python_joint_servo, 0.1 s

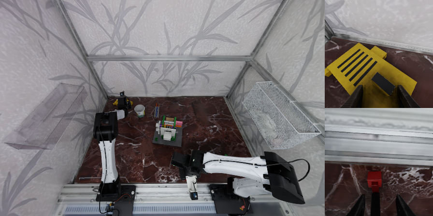R joints 70 86 51 -55 -3 -115, 77 -77 59, -4 3 -100, -6 100 3, 46. L joints 4 139 91 16 -9 -5, 631 373 41, 83 21 -51, 24 -97 -2, 50. Camera -51 61 800, 64 -1 -77, -1 -100 0
right.servo_j([1.214, 1.503, 0.889, -0.951, -0.047, -2.001])
right.gripper.move(0.046)
left.servo_j([0.072, 2.418, 1.594, 0.277, -0.159, -0.079])
left.gripper.move(0.050)

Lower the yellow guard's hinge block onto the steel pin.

right.servo_j([1.208, 1.506, 0.883, -0.970, -0.046, -2.006])
left.servo_j([0.075, 2.451, 1.658, 0.260, -0.155, -0.079])
left.gripper.move(0.051)
